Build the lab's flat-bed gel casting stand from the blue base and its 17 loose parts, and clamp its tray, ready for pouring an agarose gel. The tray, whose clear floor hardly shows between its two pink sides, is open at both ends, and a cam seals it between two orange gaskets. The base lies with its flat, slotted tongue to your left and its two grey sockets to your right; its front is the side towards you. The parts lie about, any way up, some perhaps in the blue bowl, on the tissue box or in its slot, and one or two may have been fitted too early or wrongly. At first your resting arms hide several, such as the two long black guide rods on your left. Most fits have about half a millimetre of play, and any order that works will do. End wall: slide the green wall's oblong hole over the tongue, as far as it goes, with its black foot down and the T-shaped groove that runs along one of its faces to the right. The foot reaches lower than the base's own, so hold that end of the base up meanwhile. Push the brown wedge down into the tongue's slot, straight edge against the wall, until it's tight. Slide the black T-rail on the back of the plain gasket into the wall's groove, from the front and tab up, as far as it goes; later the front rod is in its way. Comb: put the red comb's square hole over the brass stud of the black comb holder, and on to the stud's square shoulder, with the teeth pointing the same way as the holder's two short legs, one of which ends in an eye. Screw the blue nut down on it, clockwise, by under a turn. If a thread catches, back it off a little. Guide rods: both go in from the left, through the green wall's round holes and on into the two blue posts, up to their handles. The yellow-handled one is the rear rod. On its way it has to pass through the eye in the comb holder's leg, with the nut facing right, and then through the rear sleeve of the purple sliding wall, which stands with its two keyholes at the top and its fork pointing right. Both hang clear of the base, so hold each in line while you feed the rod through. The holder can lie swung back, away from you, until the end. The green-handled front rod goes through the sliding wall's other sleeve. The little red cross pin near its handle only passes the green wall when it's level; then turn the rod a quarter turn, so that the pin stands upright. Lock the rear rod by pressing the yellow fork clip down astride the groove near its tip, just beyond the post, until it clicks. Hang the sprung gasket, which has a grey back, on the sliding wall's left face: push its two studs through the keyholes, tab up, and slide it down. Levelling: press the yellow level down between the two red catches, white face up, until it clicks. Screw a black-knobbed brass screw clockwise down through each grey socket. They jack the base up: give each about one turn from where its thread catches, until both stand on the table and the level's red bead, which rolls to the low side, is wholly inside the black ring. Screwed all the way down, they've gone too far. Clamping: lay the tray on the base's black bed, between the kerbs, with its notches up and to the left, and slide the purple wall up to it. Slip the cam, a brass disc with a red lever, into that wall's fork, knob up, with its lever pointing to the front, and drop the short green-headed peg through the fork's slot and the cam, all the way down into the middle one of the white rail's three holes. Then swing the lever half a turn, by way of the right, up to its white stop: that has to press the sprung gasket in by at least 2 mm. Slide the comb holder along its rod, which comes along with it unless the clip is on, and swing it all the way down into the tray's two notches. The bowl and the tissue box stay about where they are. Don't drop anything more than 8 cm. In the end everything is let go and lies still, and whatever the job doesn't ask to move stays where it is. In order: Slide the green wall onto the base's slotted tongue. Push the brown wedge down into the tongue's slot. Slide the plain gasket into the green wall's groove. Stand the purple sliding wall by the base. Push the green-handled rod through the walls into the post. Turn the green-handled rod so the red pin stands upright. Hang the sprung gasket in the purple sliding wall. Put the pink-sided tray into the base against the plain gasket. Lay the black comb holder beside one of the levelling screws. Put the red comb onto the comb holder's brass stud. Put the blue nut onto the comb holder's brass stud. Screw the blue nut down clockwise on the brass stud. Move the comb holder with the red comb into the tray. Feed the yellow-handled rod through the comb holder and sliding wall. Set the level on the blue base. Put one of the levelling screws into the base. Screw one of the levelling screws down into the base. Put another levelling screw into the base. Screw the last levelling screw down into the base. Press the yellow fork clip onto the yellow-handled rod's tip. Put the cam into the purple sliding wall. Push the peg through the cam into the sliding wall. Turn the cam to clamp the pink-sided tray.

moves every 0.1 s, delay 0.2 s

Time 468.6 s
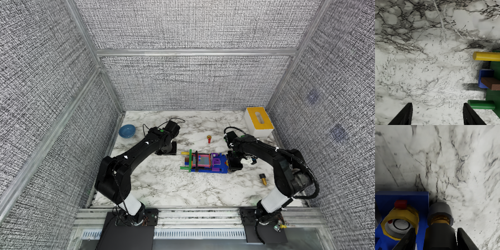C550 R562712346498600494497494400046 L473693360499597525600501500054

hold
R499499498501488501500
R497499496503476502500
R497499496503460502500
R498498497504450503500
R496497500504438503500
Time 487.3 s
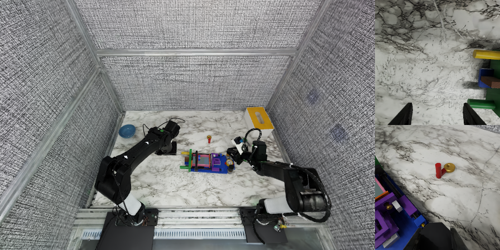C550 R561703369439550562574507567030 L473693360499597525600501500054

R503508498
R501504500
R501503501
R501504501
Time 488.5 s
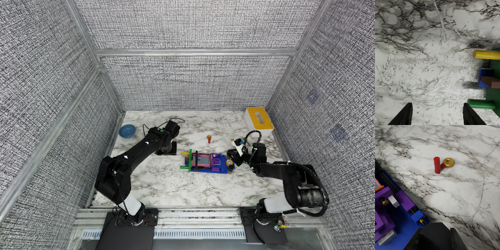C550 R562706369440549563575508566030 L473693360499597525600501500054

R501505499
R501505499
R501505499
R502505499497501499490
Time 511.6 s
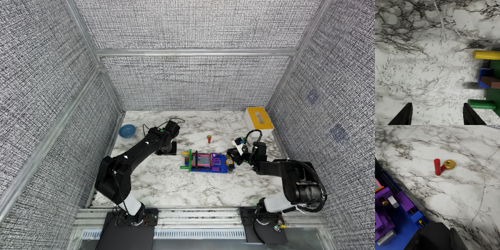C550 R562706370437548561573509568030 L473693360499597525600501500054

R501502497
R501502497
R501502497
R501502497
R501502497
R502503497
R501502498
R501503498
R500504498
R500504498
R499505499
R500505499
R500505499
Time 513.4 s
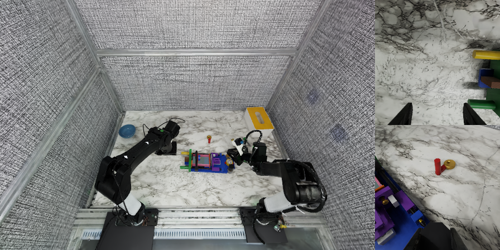C550 R562706370437548561573508568030 L473693360499597525600501500054

R500504499
R500504499
R500504499
R500504499
R500505499
R500504499
R500504499
R500504499
R499503499496500499490
R499502499495499498490
R499501500496500498490
R499500500498500498490
R500500500
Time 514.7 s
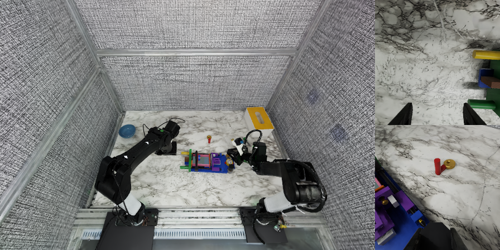C550 R562706370437549560573509568030 L473693360499597525600501500054

R500501499
R501501499
R501501498
R501501498
R502501498
R502501498
R502501498
R502502498
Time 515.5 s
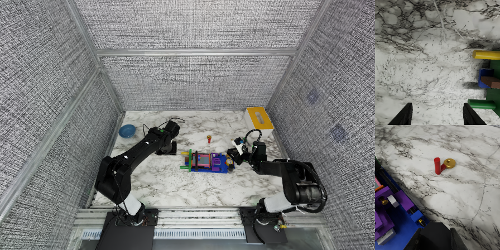C550 R562706370438550561573509568030 L473693360499597525600501500054

R501502499
R499498501
R499495504504500502490
R498495505504500502490
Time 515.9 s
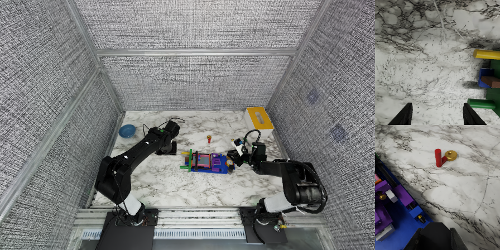C550 R562709368439554558573511567030 L473693360499597525600501500054

R498495505504499502490
R498495506504499502490
R498495506504499502490
R498495506504499502490
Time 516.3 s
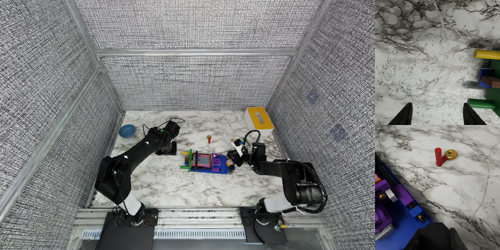C550 R562709368439554559573510567030 L473693360499597525600501500054

R498495505503499502490
R498495505503499502490
R498495505503499502490
R498495505503500502490
R499495505503500502490
R499495505503500502490
R498495505503500501490
R498495505503500501490
R498495505503500502490
R498495505503499502490
R498495505503499502490
R498495505503500501490
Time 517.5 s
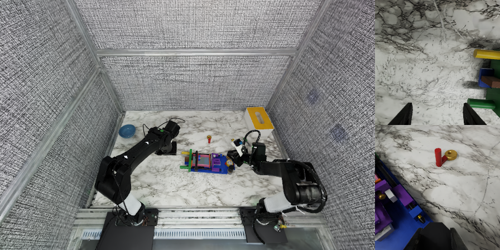C550 R562709368439553559573510567030 L473693360499597525600501500054

R499495505503500501490
R499495504503500501490
R499493501500500501490
R500492498498500501490
R501487500
R501483502501500501490
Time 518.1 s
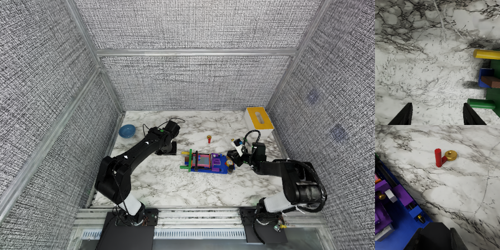C550 R562709368439553558573510567030 L473693360499597525600501500054

R501484503
R499484504504500501490
R499484506505499501490
R499484506505500501490
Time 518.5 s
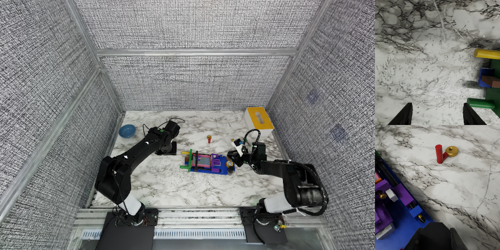C550 R562709367439556557574513566030 L473693360499597525600501500054

R500484507505500501490
R500484507505500501490
R500484508505500501490
R499484508506499501490
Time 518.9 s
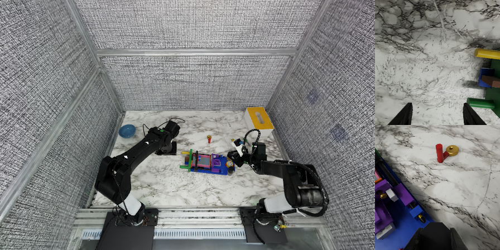C550 R563709366440557556574513566030 L473693360499597525600501500054

R499486508506499501490
R499488508506499501490
R498490508505499501490
R498490508505499501490
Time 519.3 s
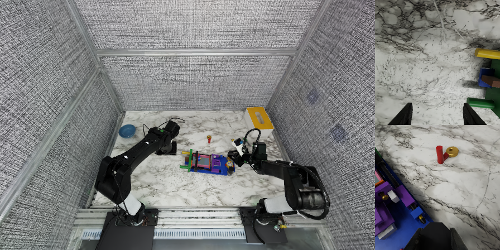C550 R563708366440556556574513566030 L473693360499597525600501500054

R499490507505499501490
R499490507505499501490
R499491507505499501490
R499492506505499501490
R499494505504499501490
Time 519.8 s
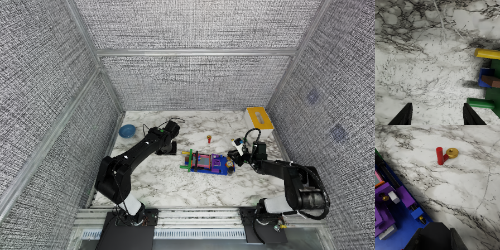C550 R562707367439556557574513566030 L473693360499597525600501500054

hold
R500508493496500500490
R500512491494500500490
R500512491494500500490
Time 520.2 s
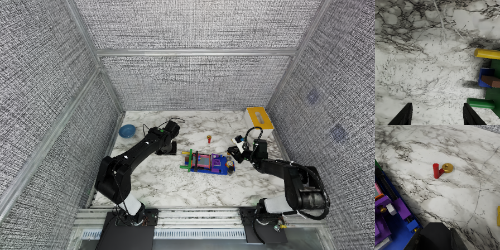C550 R562702371438550561573508568030 L473693360499597525600501500054

R500510489497501502490
R499508487500501504490
R500506487502501504490
R500498491504501505490
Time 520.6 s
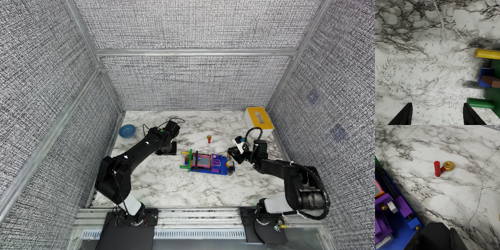C550 R562705368438551560573510567030 L473693360499597525600501500054

R500496494504501504490
R500499493502501503490
R500500495
R500501496
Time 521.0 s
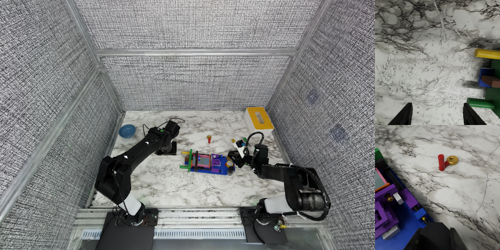C550 R562706365437548561574511567030 L473693360499597525600501500054

R499501497
R499501497
R500501497
R500501497
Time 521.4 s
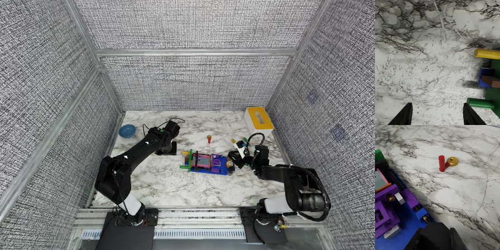C550 R562706365437547562573511567030 L473693360499597525600501500054

R500502497
R500501498
hold
hold
